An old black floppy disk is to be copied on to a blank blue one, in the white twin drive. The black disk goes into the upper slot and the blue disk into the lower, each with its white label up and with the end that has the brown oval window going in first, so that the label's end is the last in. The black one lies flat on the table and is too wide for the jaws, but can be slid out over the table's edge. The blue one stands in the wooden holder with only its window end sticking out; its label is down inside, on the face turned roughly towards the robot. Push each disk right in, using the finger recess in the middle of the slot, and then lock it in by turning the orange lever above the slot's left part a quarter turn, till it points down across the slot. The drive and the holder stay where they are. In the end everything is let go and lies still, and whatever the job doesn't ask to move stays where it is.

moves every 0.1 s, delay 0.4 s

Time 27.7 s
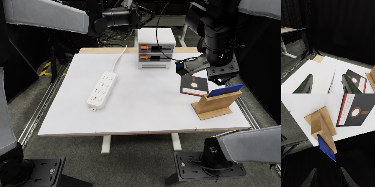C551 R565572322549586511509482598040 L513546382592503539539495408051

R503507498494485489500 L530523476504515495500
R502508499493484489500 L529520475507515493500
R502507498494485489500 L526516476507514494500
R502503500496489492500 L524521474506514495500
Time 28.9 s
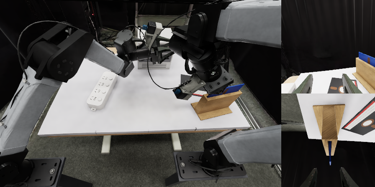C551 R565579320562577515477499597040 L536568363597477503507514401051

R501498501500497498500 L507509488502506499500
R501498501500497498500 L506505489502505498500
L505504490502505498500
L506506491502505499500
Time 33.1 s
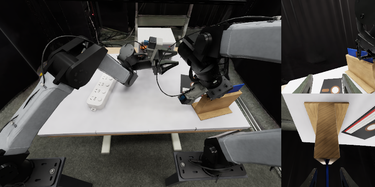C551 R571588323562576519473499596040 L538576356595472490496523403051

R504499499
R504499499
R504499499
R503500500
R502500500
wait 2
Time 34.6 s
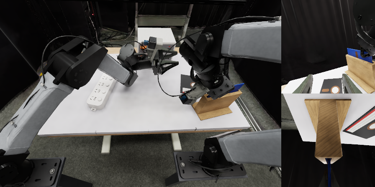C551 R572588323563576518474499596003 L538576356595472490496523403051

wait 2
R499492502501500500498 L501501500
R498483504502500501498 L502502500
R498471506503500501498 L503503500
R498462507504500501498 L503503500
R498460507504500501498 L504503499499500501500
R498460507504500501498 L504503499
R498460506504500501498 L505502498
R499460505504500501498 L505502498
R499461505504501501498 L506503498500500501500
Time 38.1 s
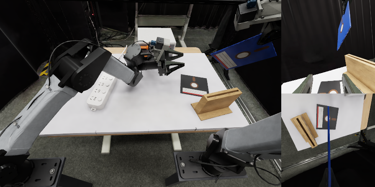C551 R581546332503594534510465593003 L545577355596474487493521402051

R481518534497495512498 L505495500501497498500
R483512527498497510498 L505495500502497498500
R487503519501499508498 L511491500502498498500
R490496513503500506498 L515489500502498498500
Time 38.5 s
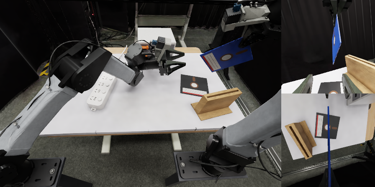C551 R579555343490596525507476597003 L546576355596474487493521402051

R492492510504501505498 L517488498502497498500
R492492510504501504498 L513493498502497498500
R492493510504501504498 L511495499502497498500
R492493510503501504498 L510495502502497498500
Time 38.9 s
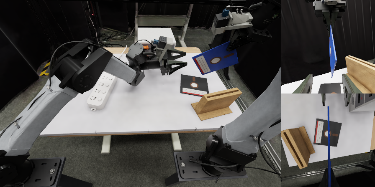C551 R577561349483597518504482598003 L547575354595473487493521402051

R492493509503500504498 L511496502501497499500
R492493509503500504498 L511496500501497499500
R492494508503500505498 L511495499502497498500
R492495508503500505498 L511495500502497498500
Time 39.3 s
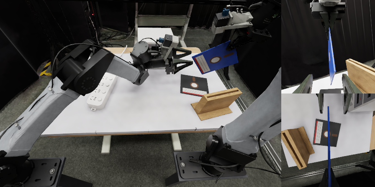C551 R577561349483597519504481598003 L551573353595473486492522403051

R492494508503500505498 L509497501501497499500
R492495508502500504498 L505498502501497499500
R493495508502500504498 L503498502502497498500
R493495508502500504498 L503498502502497498500
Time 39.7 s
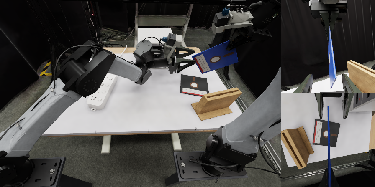C551 R576561349483596520504481598003 L554572353595473486492521403051

R493495508502500504498 L503499502501497499500
R493495507502500504498 L502498501501497499500
R493495507502500504498 L502497501502497499500
R493496506502500504498 L502497501501497499500
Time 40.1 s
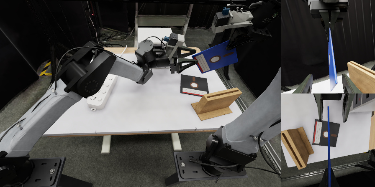C551 R576561350482596520504481598003 L555572353595473487492521403051

R493497505502500504498 L502497501501497499500
R493497505501500503498 L502497501501497499500
R494497504501501503498 L502497500
R494497505501501503498 L502497500
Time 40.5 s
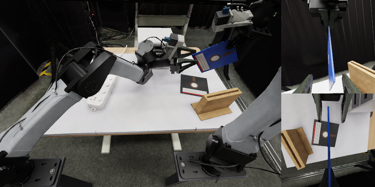C551 R576560350482596521504480598003 L555572353595473487493522403051

R495497504501501503498 L502497500
R495497504501501503498 L502498500
R495497504501500503498 L502497500
R495497504501500503498 L502498500
R495497505501500503498 L501498500
R495497505501500503498 L501498500
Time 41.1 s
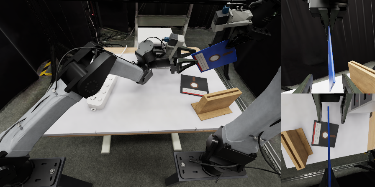C551 R576560350481596521504480598003 L556572353595473487493522403051

R495497505501500503498 L501498500
R495497504501500503498
R495497504502500503498 L501498500
R495497504502500503498 L501498500
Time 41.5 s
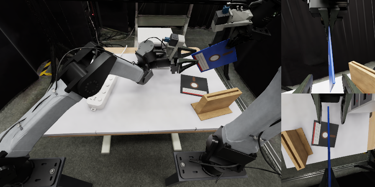C551 R576560350481596521504480598003 L556572353595472488494522403051

R494497503501500503498
R494497503501500503498
R495497503501501503498
R494497503501500503498
R494497503501500503498
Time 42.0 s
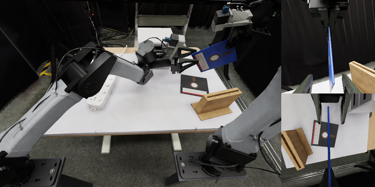C551 R576560351481596521504480598003 L556572353595472489495522403051

R494497503501500503498 L501501498500501499460
R495497503501500503498 L503502497499501498460
R494497503501500503498 L505503497499501497470
R495498504 L506505498498500497488
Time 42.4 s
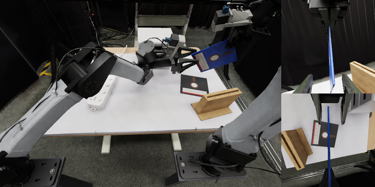C551 R576560351481596521504480598003 L556572354595472489496523403051

R495499503 L504506500
R494498503501500503498 L503506500
R494498503501500503498 L503505500
R494498503501500503498 L503505500
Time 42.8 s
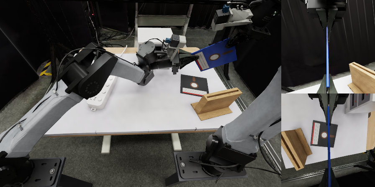C551 R576560351481596522505479598003 L557572353595471489496523403003

R494498503501500503498 L503505500
R494498502501500503498 L503505500
R494498502501500503498 L503505500
R493498502501499504498 L502505500
R493498503501499504498 L501505500
R492498503501499504498 L500504500
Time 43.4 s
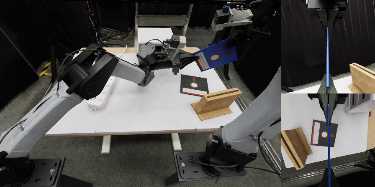C551 R576560351482596522505479598003 L557572353595470490496522403003

R492498503502499504498 L500503500
R492497503502499504498 L499503500
R491497503502499504498 L499503500
R491497502502499504498 L499503500
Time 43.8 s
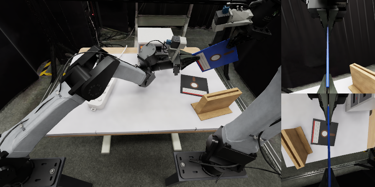C551 R577560351483596521505480598003 L558572352594469490496522402003

R491497502502499505498 L499503500
R491497502501499505498 L499502500
R491497502501499505498 L499503500
R492497503502499504498 L499502500
R492497503502499504498 L499502500
R492497503502499504498 L499502500
R492497503502499504498 L500503500
R492497503502499504498 L499502500
R492497502502499504498 L499502500
R492497502502499504498 L500502500
R491497502502499504498 L500502500
R491497502501499505498 L500502500
R491497502501499505498 L499502500
R492496503502499504538 L499502500
R492496503502499504538 L500502500
R494497502501500503522
R499498501 L499496500
L499492500
L499492500
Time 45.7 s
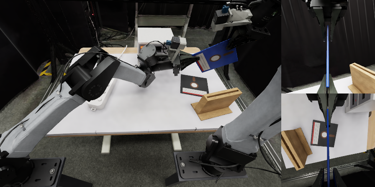C551 R576560351481596522505479598028 L558574353595469490496521402003

R504490497 L499492500
R506481495 L499492500
R516480490500508499500 L499492500
R525485485499514498500 L499491500
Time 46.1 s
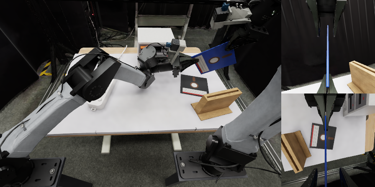C551 R574559352478595523505478597039 L558575353595470490496520402003

R529494480498521498500 L497493503497500500498
R528497479500525497500 L496495506492499501498
R524499478501527496500 L493497511485497502498
R522500478501528496500 L491500515479496503498
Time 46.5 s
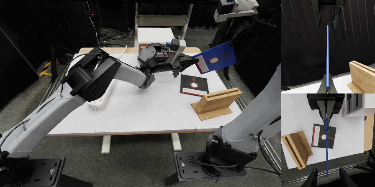C551 R575554350478595522508479597039 L558575353595470490496520402003

R520500482502529496500 L489496517475494502498
R519500485504529496500 L489486517475493500498
R516498489506528496500 L489479517476491498498
R514496491508528496500 L489471517477490497498
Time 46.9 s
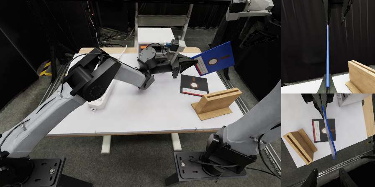C551 R582553345484595528529478593039 L558579353596472493496511401003

R512494496510527497500 L490469515477490496498
R510494499511526498500 L490471513477489496498
R507493503513525499500 L491475510477488495498
R504493506514523500500 L493478507477488495498
